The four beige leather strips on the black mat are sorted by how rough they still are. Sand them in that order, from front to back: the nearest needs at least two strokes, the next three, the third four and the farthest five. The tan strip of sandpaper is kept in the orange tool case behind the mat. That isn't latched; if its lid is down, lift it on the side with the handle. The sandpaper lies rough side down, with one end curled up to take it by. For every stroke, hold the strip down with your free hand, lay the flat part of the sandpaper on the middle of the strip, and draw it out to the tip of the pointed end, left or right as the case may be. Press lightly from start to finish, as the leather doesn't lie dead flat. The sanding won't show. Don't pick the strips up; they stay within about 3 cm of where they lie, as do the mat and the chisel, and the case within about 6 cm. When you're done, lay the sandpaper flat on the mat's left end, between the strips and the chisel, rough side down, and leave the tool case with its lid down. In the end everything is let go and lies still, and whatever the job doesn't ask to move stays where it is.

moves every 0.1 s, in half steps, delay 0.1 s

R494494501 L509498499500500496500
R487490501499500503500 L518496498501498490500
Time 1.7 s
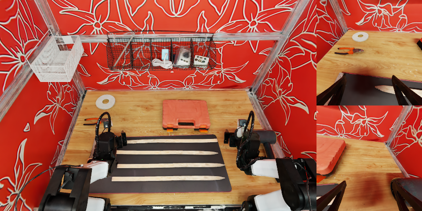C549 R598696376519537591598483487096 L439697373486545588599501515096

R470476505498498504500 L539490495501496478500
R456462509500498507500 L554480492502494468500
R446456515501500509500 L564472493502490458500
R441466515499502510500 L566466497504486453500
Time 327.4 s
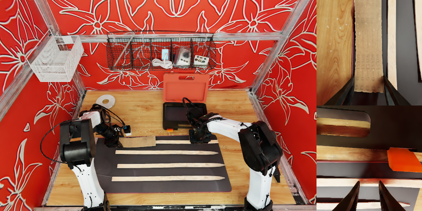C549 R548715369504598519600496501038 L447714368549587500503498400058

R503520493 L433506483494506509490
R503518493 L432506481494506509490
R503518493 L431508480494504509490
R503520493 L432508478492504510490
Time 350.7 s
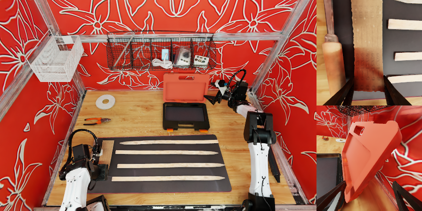C549 R570692446418512556553477582096 L430712326505595529600495501058

R453470489508502490483 L498514508
R481454474514504484483 L500510507
R500432458520504478482 L501506506
R506396449529502475491 L502504503
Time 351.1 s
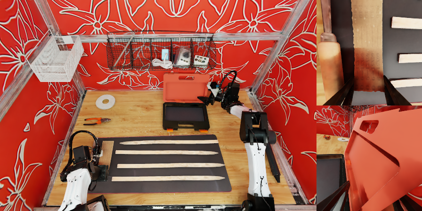C549 R562696444418516555551477583078 L430714326504595531600495502058

R502380440534498472491 L504504502501502497515
R501378433535496469495 L504504500501502497515
R496392425534496467492 L504502500499502498512
R494408419529496468494 L504502500
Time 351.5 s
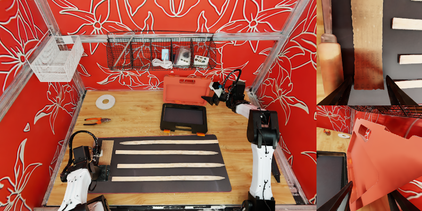C549 R565686436421521558550465580066 L430714327504595531600495502072

R494436414528496466494 L504492500
R495458413526496463500 L504480502
R498484414527498460490 L504458502
R501504415526498458491 L502434503
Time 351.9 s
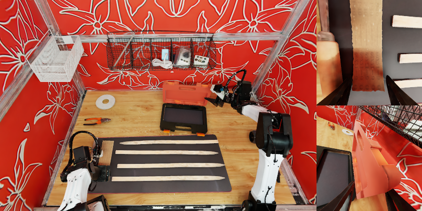C549 R566678424424526560542450575058 L430714326505595530600494502072

R503522418523498457491 L500418504
R505532424521500458495 L503416498
R505540433518500461500 L505436490
R504542439517500463500 L508454486495502496500
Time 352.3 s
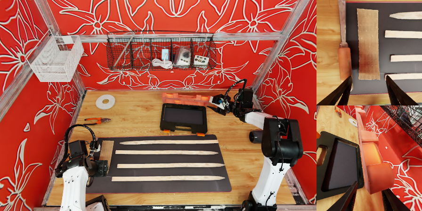C549 R567684411429535561532438572047 L429703328504594533600496501072

R503540451518500468505 L508474486495502496500
R500538458519500470505 L507484489
R502526473520500471515 L504486495
R504516481521500473512 L502486499
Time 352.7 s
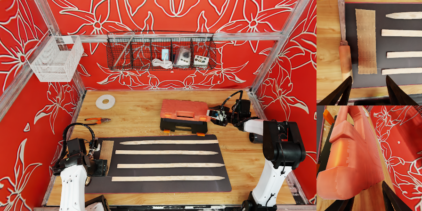C549 R567697402434545561523435573054 L430700327506595531600494500072

R507508489521500477506 L501484502
R511506491521498480500 L499484503
R516502495518498484500 L499486503
R520500497516500488500 L500492500
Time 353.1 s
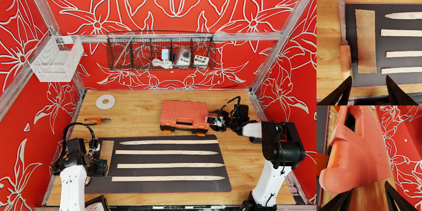C549 R568703400438549562516431571063 L430699327506595531600494500072

R520498497514498492491
R522498493511498495491
R519502488507498496495
R516506483
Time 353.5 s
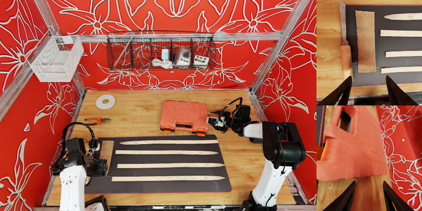C549 R572703401441547565514426566055 L430698326506595531600494500072

R510502478
R510498475
R517488463
R525476456
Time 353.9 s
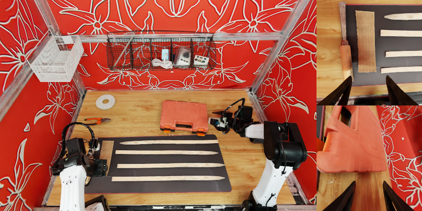C549 R574704400441547566514426566055 L430698326506595531600494500072

R524456452
R519442458503494501500
R507448462503494501500
R502460466500492500500
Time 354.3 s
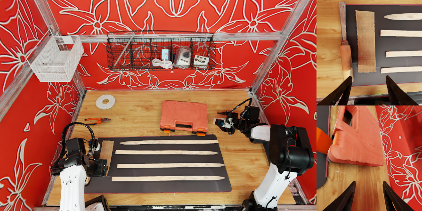C549 R579699397442547567515426565055 L430698326506595531600494500072

R499470468497494499500
R501468471
R501464476
R502460480
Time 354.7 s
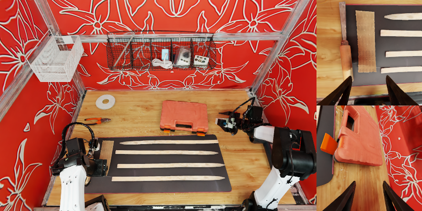C549 R580696394441548565514427567055 L430698326506595531600494500072

R499464484504496500500
R499462487504496500500
R499460487504496500500
R502458487506496499500
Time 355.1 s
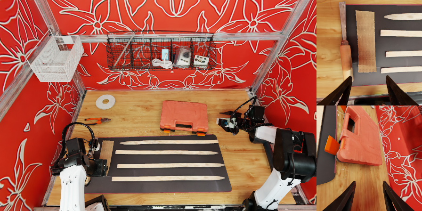C549 R580695393441549564514428568055 L430698326506595531600494500072

R500462488506496499500
R498468489506496499500
R497474488504496500500
R498474489506496499500
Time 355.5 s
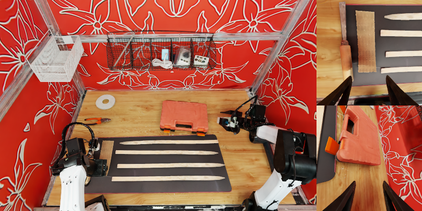C549 R581693393441549564514428568055 L430698326506595531600494500072

R496472490507496500500
R497476492507496500500
R497488492
R499500494
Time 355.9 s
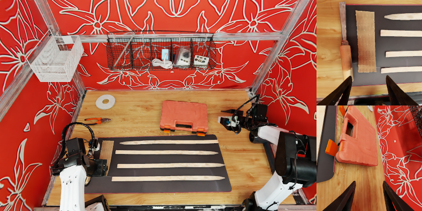C549 R581689392440547565513425565055 L430698326506595531600494500072

R499508494
R500508496
R500508496
R500506496
R501506497
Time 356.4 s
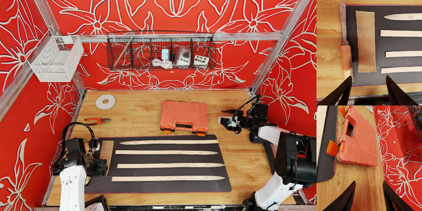C549 R580689392440546565513425565055 L430698326506595531600494500072

hold
hold
hold
hold
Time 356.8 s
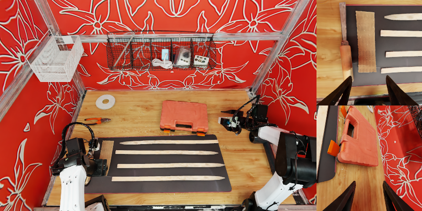C549 R580690392440547565513426566055 L430698327506595531600494500072

hold
hold
hold
hold
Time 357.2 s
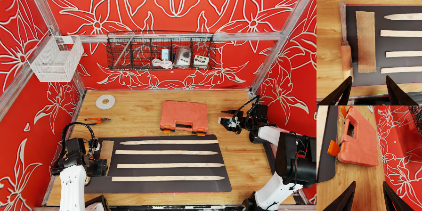C549 R580690391440547565513426566055 L430698327506595531600494500072

hold
hold
hold
hold
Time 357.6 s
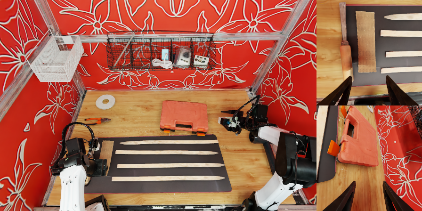C549 R580690391440547565513426566055 L430698327506595531600494500072

done
